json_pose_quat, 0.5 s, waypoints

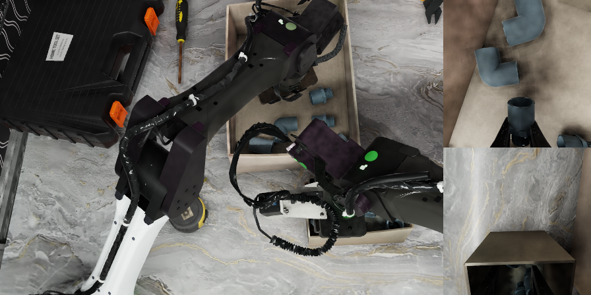R 192 -35 73, 2 24 -97, 99 10 4, 36. L 436 44 43, 28 17 -95, 42 -91 -3, 22. Camera -1 -5 868, 35 16 -92, 6 -99 -15
{"right": {"position": [0.192, -0.035, 0.073], "rotation": [0.073, -0.665, -0.737, -0.096], "gripper": 0.036}, "left": {"position": [0.436, 0.044, 0.043], "rotation": [0.052, -0.964, -0.210, -0.157], "gripper": 0.022}}

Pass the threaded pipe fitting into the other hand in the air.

{"right": {"position": [0.223, -0.025, 0.166], "rotation": [0.119, -0.425, -0.799, -0.409], "gripper": 0.037}, "left": {"position": [0.345, 0.017, 0.137], "rotation": [-0.071, -0.934, 0.282, -0.209], "gripper": 0.012}}
